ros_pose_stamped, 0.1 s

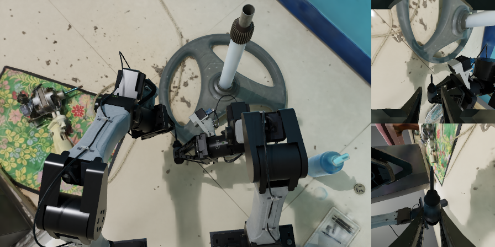R 248 -25 170, -6 94 -32, -9 -33 -94, 26. L 319 7 203, -4 -50 -86, 8 -86 50, 37. Camera 107 -25 1145, 23 -2 -97, -9 -100 0
right_pose: {position: {x: 0.2478, y: -0.0252, z: 0.1704}, orientation: {x: -0.813, y: 0.018, z: 0.049, w: 0.579}}
right_gripper: {position: 0.0258}
left_pose: {position: {x: 0.3186, y: 0.0073, z: 0.2033}, orientation: {x: 0.964, y: 0.032, z: -0.029, w: 0.261}}
left_gripper: {position: 0.0367}

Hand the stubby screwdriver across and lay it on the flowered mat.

right_gripper: {position: 0.0000}
left_pose: {position: {x: 0.3018, y: -0.0051, z: 0.1703}, orientation: {x: 0.967, y: 0.032, z: -0.051, w: 0.249}}
left_gripper: {position: 0.0364}
